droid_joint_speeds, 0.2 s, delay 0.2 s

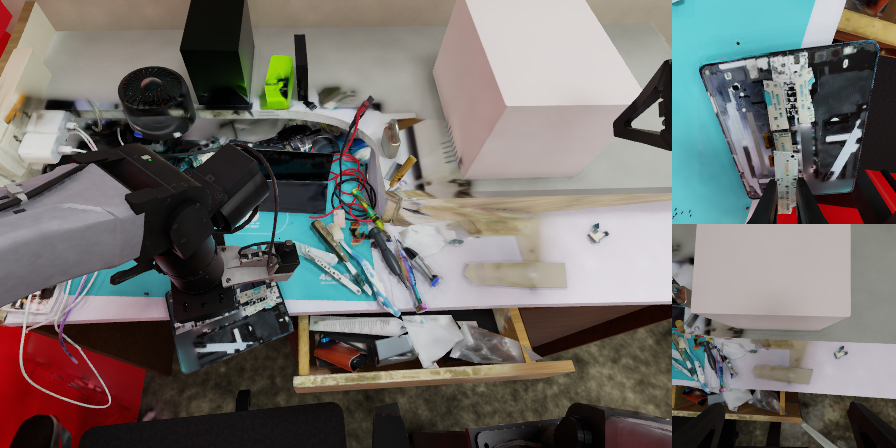R joints -13 77 100 -84 -6 -11, 277 -352 309, 48 1 -88, 0 -100 -1, 92. L joints -41 100 68 -60 0 38, 227 117 53, -2 2 -100, -98 -19 2, 15. Camera 62 -5 553, 47 -9 -88, -10 -99 5

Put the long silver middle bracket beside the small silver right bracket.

[0.00, 0.00, 0.00, 0.00, 0.00, 0.00, 0.00, -0.03, -0.01, -0.10, 0.08, 0.01, -0.09, 0.86]
